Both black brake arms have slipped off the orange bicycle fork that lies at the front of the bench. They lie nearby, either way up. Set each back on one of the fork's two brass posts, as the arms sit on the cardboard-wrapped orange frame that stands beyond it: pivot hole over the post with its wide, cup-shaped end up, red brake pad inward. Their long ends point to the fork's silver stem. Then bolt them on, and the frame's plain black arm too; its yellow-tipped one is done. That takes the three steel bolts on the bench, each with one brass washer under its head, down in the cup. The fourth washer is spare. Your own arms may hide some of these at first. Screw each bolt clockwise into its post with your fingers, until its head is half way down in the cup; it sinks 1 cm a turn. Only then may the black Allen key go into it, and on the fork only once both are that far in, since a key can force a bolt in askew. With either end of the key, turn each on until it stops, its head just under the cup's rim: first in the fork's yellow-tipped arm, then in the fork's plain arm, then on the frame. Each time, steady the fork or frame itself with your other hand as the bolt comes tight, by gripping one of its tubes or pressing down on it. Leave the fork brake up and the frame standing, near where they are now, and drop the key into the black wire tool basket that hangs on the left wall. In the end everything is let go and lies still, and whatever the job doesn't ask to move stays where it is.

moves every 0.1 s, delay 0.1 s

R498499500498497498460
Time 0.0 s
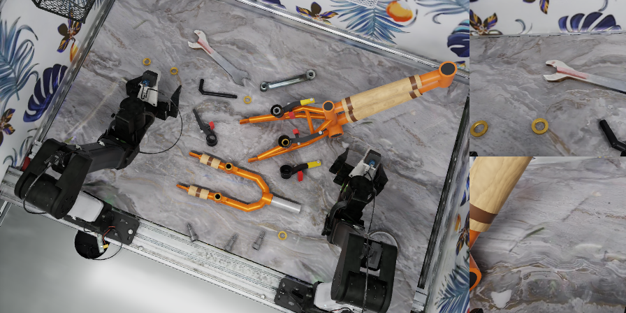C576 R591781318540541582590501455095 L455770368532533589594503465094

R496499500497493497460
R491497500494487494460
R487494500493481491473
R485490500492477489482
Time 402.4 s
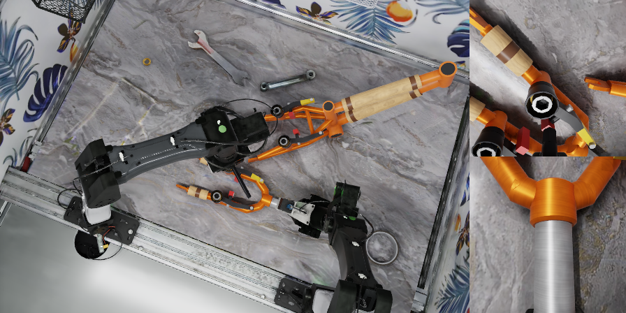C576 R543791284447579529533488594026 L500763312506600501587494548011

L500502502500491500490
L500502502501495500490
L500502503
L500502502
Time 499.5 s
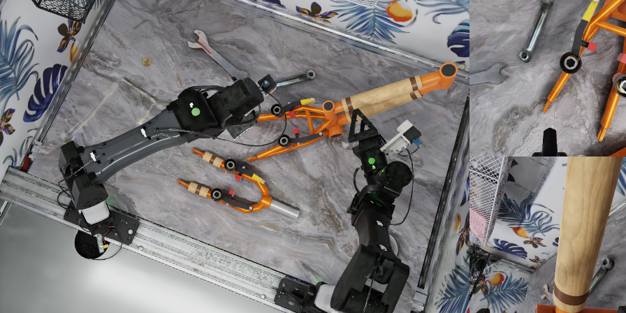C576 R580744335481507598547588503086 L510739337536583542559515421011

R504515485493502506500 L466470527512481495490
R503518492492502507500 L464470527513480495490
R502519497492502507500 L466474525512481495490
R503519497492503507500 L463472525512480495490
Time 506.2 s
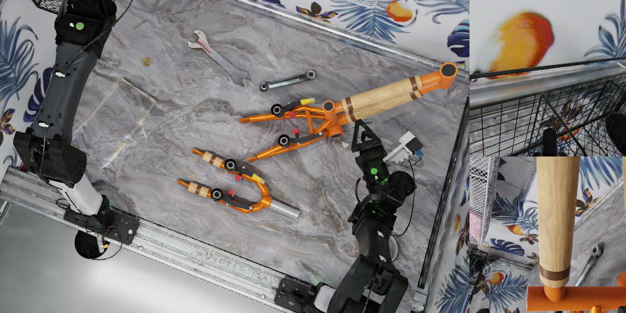C576 R581747329482511598543590498086 L409692406440515578576479562011

L492491494
L492491494
L492491494
L492491494502498501523
L493491494502498501523
L496493495502499501519
L497497497
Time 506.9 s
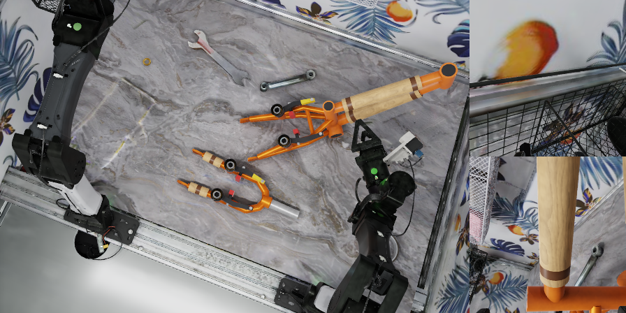C576 R581747329482511598543590498086 L407690405439514578575478562033

L498500499
L498501499
L498502499
L498502499
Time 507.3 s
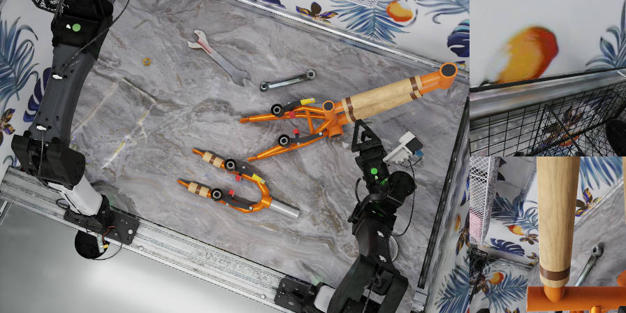C576 R581747329482511598543590498086 L407689405439513578575478562033

L500499497
L502497496
L511489488
L520480481
L527472475
L530466471
L526469469
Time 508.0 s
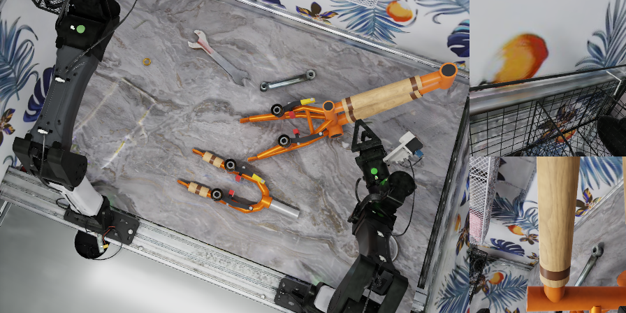C576 R581747329482511598543590498086 L414684401440513579576479561033

L523474470498496500500
L514487479497496500500
L506500489496496501500
L503516500493497503500
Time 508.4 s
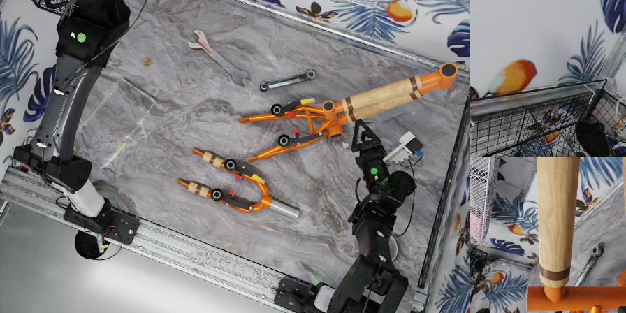C576 R581747329482511598543590498086 L421671393441510580576474559033

L502519504493497503500
L503516505495498502500
L504516505495498502500
L504515505496499502500
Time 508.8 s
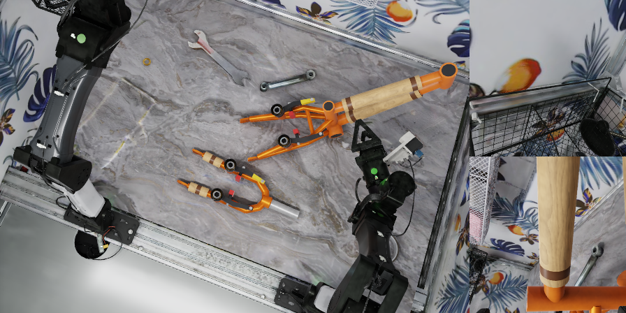C576 R581747329482511598543590498086 L421671391440511579575475561033

L504515505496499502500
L505514506496499502500
L504510504497499501500
L504509504
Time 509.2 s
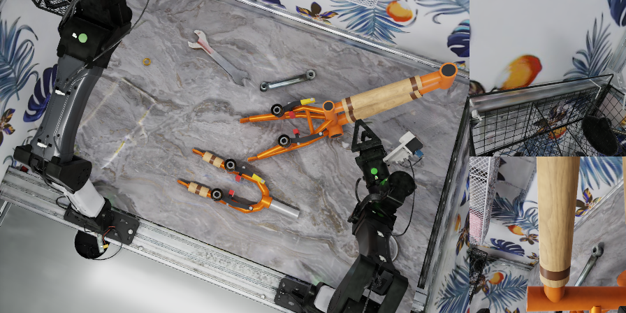C576 R581747329482511598543590498086 L421673392439512579575477562033

L504509504
L504509504
L504509504497499501500
L504509504497499501500
L503508504
L503507504
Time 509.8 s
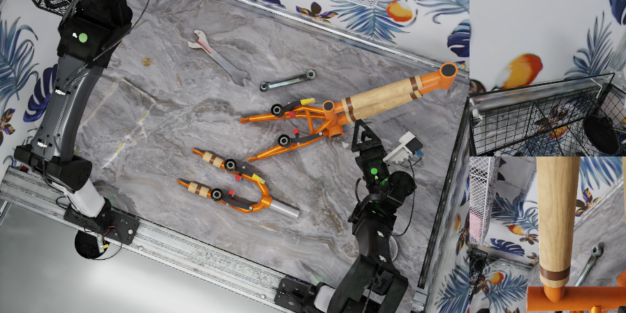C576 R581747329482511598543590498086 L421673392439512578575478562033

L503507504
L502506503
L501505502
L501504502
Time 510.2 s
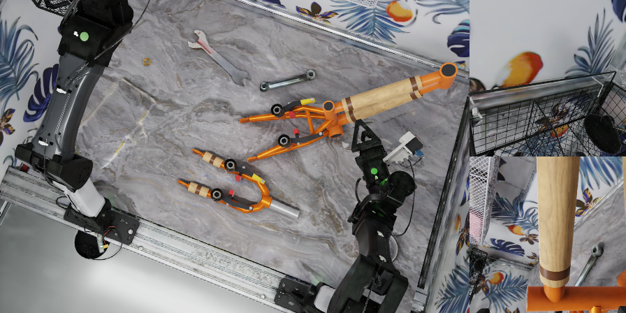C576 R581747329482511598543590498086 L421674392439513578575478563033

L502504502
L502505502
L502504502
L501504502
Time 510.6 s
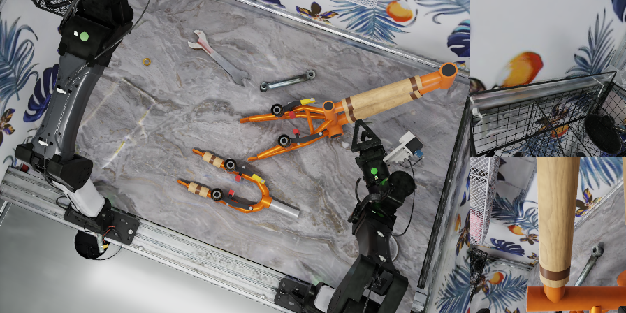C576 R581747329482511598543590498086 L421674392439513578575478563033

L502504502
L502504502
L502504502
L501504502
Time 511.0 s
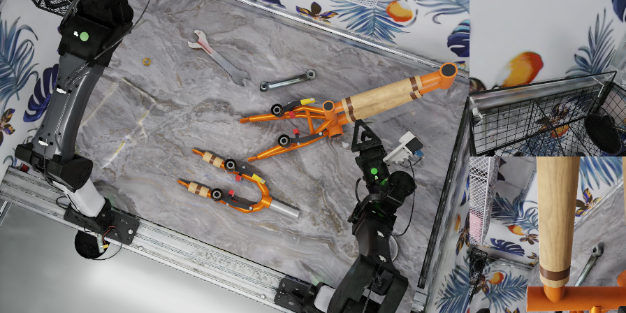C576 R581747329482511598543590498086 L421674392439513578575478563033

L501504502
L501504502
L502504502
L502504502
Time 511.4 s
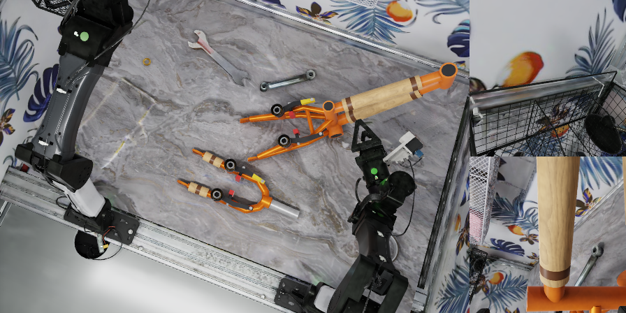C576 R581747329482511598543590498086 L421674392438513578575478563033

L501504502
L501504503
L501504502
L502504502
L502504502
L502504502
done
